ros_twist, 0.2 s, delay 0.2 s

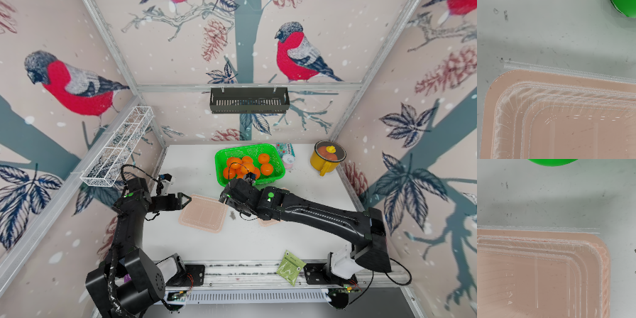R 234 88 206, 47 43 -77, -20 -80 -57, 92. L 264 319 143, 46 -48 -75, -17 -87 45, 91. Camera -50 58 804, 64 0 -77, -1 -100 -1

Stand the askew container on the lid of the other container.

right_twist: {linear: {x: -0.001, y: 0.008, z: -0.099}, angular: {x: 0.02, y: -0.01, z: 0.02}}
right_gripper: {position: 0.093}
left_twist: {linear: {x: 0.000, y: 0.000, z: 0.000}, angular: {x: 0.01, y: 0.00, z: -0.01}}
left_gripper: {position: 0.092}
